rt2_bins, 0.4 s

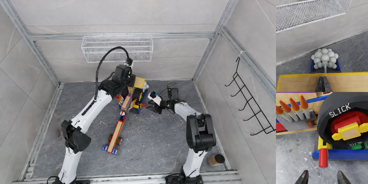R 436 -142 111, 30 82 -49, 93 -36 -3, 40. L 529 -24 298, 81 -31 -50, -36 -93 -1, 0. Camera -67 -30 912, 61 -4 -79, -5 -100 2

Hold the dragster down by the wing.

0 134 143 119 129 127 126 143 125 127 127 128 128 128 255
